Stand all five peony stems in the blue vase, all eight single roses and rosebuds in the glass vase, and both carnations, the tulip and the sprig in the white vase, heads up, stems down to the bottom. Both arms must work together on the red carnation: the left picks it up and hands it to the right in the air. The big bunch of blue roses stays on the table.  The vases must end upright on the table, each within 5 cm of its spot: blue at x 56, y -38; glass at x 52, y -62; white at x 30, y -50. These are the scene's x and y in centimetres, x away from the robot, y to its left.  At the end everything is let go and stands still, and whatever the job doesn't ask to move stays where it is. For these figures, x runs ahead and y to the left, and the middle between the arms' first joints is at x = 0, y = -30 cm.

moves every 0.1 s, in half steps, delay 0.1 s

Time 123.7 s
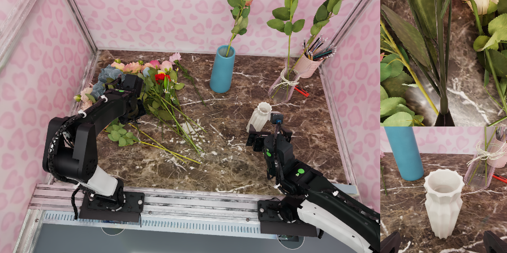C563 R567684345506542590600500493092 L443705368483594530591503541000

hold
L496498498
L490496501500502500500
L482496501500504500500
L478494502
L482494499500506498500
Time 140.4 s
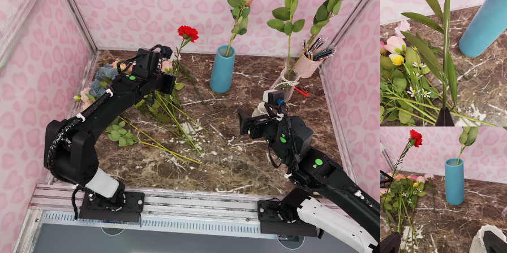C563 R548653347468532589595512530087 L488670387543567561586489451000

R444436526511464509494 L565426489542522469500
R439436535515460511488 L567424487544524467500
R435438543517458513488 L569420485545524464500
R443438539517462513494 L561424483542522467500
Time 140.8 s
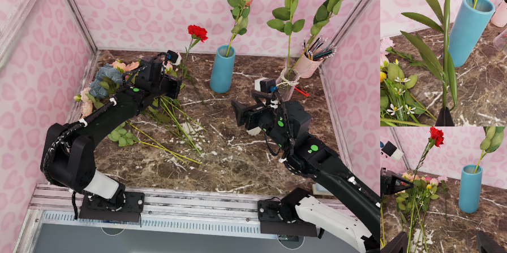C563 R541649352456532584590514542073 L496669385554555563580488442000

R437438543519460515486 L565420481543522465500
R437438545521458514486 L563414483543522465500
R442442549521460514493 L561418481543520465500
R447448542519464513489 L557422480540520467500
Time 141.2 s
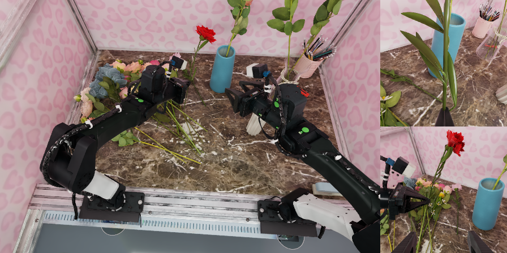C563 R533646361442527577581518555057 L503667382566540564573487433000

R454448532519468513489 L549430482534518471500
R462448525519472511493 L541438487530516476500
R470454522519476509500 L535450489524512478500
R475460518517480507500 L531458488521512482500
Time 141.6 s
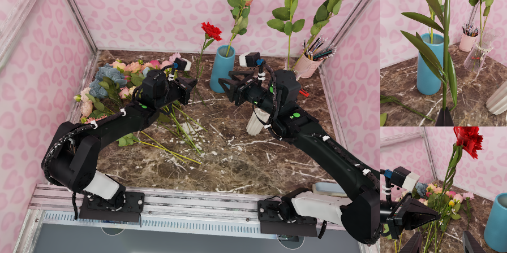C563 R527643367431521570573519566046 L509662380574525563567489426000

R483468511512484505500 L525462488517510485500
R485470509512486505495 L523462488515508487500
R487470511512488505495 L521464488515508487500
R487472515510488505500 L523468486513508487500
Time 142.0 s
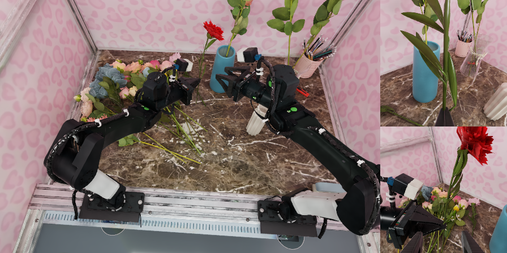C563 R524641369426517565568519571041 L512660379576518562564490424000

R487474517510490505500 L521474486513508487500
R489476515510490503500 L519474486511508489500
R493478509508492503500 L517472489511508489500
R494478506508494503500 L513470491509506491500
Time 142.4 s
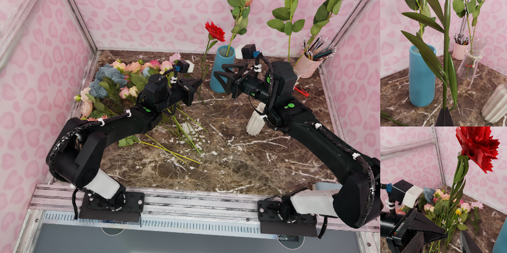C563 R523640371424516563565519573041 L513661379578516561563490423000

R498480504508496501500 L511472491509504491500
R498480504508496501500 L511476491508504493500
R498482504506496502500 L511476491508504493500
R498482504506496502500 L510480493506504494500
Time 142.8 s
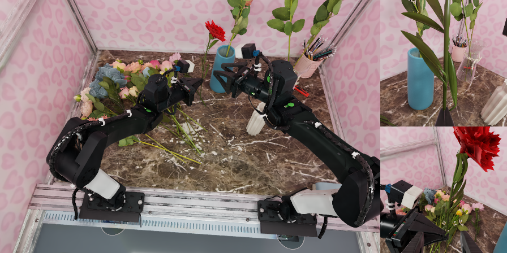C563 R522639371424515563565519574041 L514659378579513560561491422000

R498486504506498502500 L504484496504502496500
R498492502 L502490498
L500496498
hold
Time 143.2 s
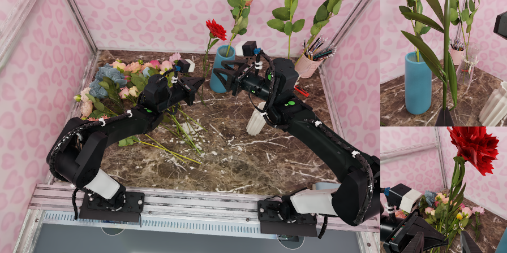C563 R522637372423513562564518575041 L515658378580510560560491421000

hold
hold
R493502509
R485506517
R472510532496500502500
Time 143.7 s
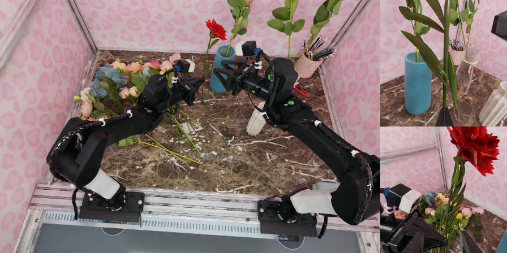C563 R522637373423513562563517575041 L515657378580510560560491421000

R467512539
R470506528
R472502522
R475498520
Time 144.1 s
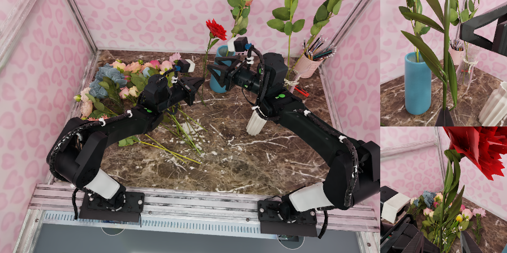C563 R517640378422514561563518576041 L515657378580510560560491421000

R476496522498504504500
R481502516496504504500
R483502511496504504500
R485500511496504504500
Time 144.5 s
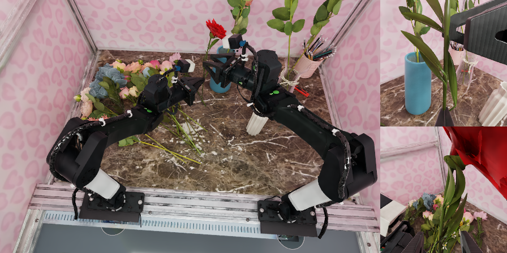C563 R514640381422513561563518576041 L515657378580510560560491421000

R483498513
R483500513
R483502511496502502500
R483504511494502502500
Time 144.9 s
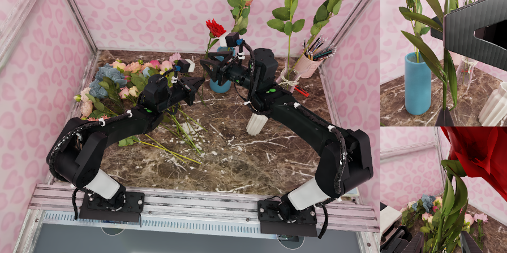C563 R512640383422512561563517576041 L515657378580510560560491421000

R487504507494502502500
R492504503494504502500
R494506500494504502500
R496504500494504502500
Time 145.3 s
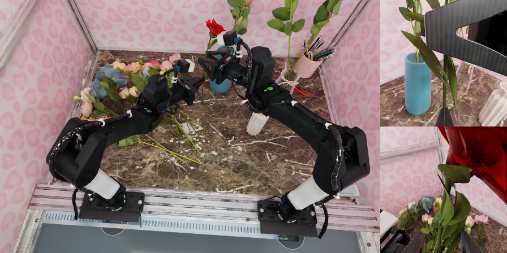C563 R511640384422512561562518576041 L515657377580510560560491421000

R496504500494502502500
R496504500
R496504498
R498504500
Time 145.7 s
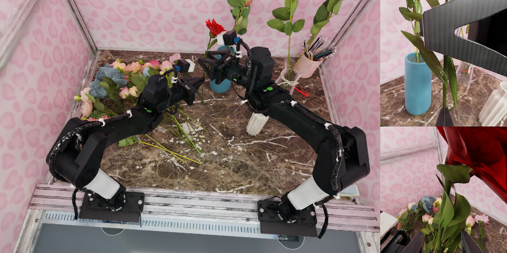C563 R510640384422512562563519575041 L515657377580510560560491421000

R500504500
R500504500
R500504500
hold
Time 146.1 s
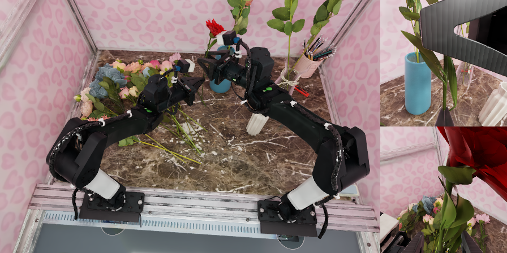C563 R510640384422513562563520575041 L515657377580510560560491421000

hold
hold
R500504500
R500504500
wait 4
R500500500502500500460
R500500500502500500460
R500500500502500500483
R502500502
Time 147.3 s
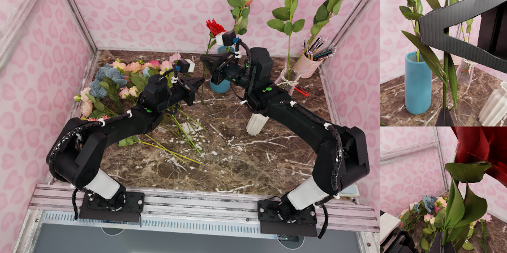C563 R510640384422513561562521575002 L515657378580510560561491421000

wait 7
L502498500500500500540
L502498500500500500540
L502498500500500500525
R500506498
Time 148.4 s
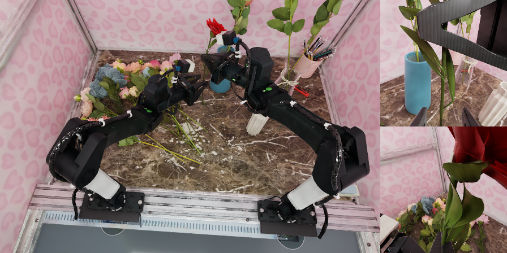C563 R510639384423512563564519575001 L515657377580510560560491421039

R500508496
R498506496
R498504496 L481498489
L464496475
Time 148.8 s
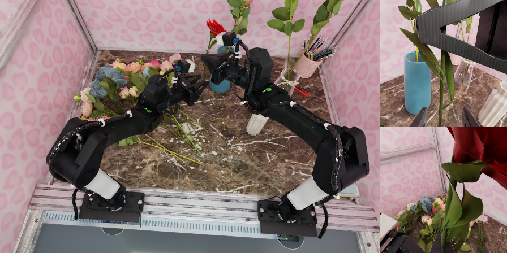C563 R510640384423512563564519575001 L515657377580510559560491421039

L441496460
L430500453
L427506462
L439512467
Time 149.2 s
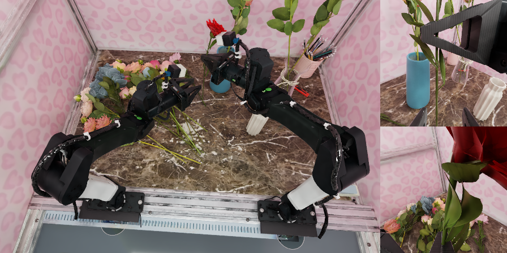C563 R510640384423512563564519575001 L507654370580508559560491420039

L452518472494500504500
L460520477494502504500
L467522483494500504500
L471522488494500504500
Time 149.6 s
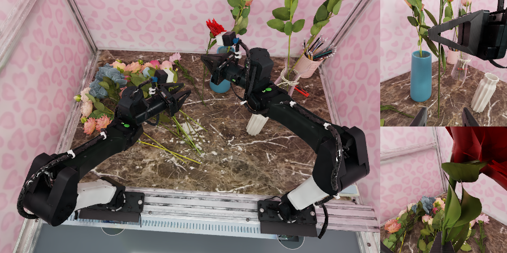C563 R510640384423512562563519575001 L499653364580507559559491420039

L479522492494500504500
L482520495494500504500
L482520495496500504500
L480520496
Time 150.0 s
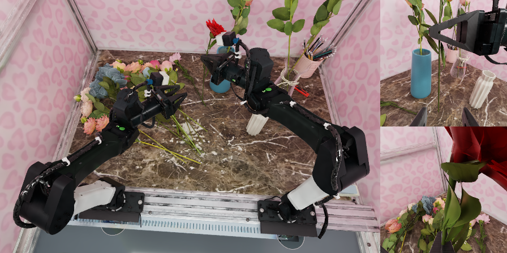C563 R510640384423512562563520575001 L497653362581507558559491420039

L477520494
L480516496
L484516499
L490518503496498502500
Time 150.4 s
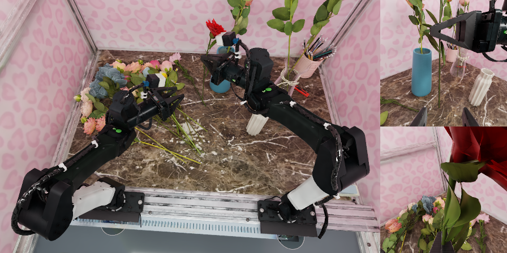C563 R510640384423512562563520575001 L494653361581507558559491419039

L492520505494498504500
L492520505494496504500
L492518507496496502500
L492514507
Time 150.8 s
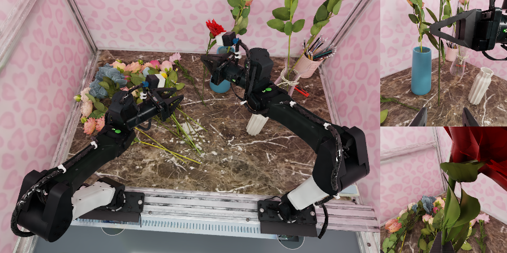C563 R510640384423512562563520575001 L494653360581508558558491419039

L492514507
L494508506
L496504506
L498502504
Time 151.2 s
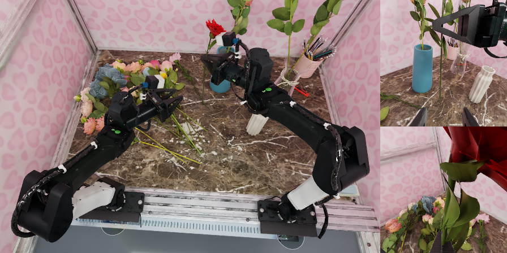C563 R510640384423512562563520575001 L493655360581509558559490420039

L498502504
L500502504
R522486494500508500500 L480500496494496506500
R543474487502516498500 L461498489491492511500
R564460477504524498500 L440494481485488515500
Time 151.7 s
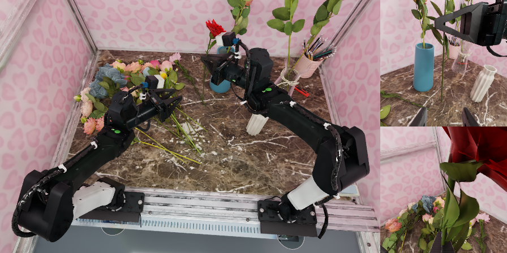C563 R510641384423513562564520574001 L492656361579511560561490421039

R582440472508530497500 L436490473483488517500
R590430473510534499500 L435492469480488522500
R567452483508526497500 L460500473481496516500
R567466485506526496500 L459506469477496518500
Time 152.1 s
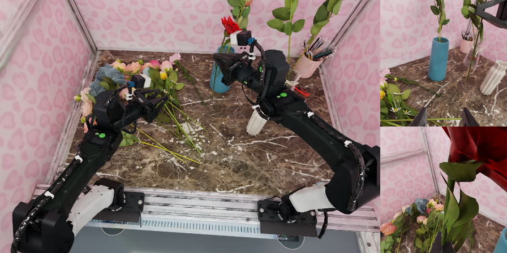C563 R521633379431511571572518567001 L480653359571520567570492429039

R571474486502528494500 L455510467475496518500
R585468479504532494500 L441500462475492520500
R567466483506526496500 L459494465483496513500
R569462479508526495500 L461498461481498514500
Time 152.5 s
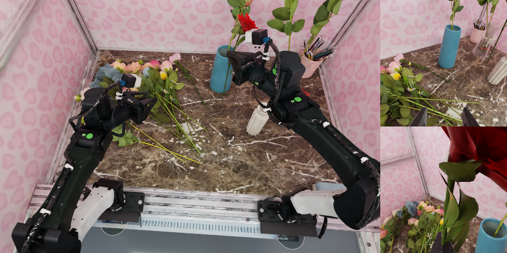C563 R532627376441511580580517557001 L470653357562533571577492436039

R571466480506528494500 L455504459477498516500
R583468480503530492500 L443496458477494518500
R590462473505530492500 L436490453477492520500
R592462471506530494500 L436496447473494520500
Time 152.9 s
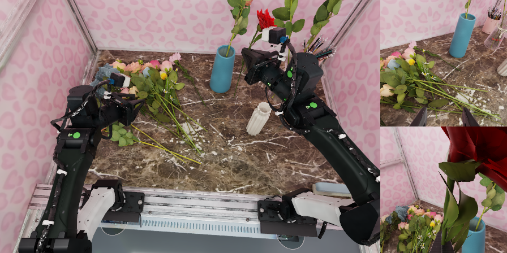C563 R540623374449510586586515549001 L460653355554543572581493442039

R578468474506524494500 L446500448475496518500
R570478476504520494500 L448502446473496516500
R568486477504514494500 L447506444471496516500
R558490477502510494500 L452506450473498514500
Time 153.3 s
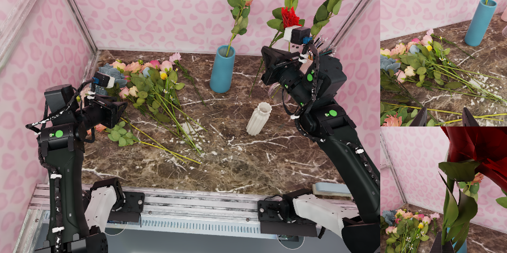C563 R554618371461509592592513537001 L446651350539557572588499453039

R560498473502506496500 L452502448473498514500
R558506469 L452500446473498516500
R544528474 L460496451477498512500
R522540478502494496500 L472496456481500510500
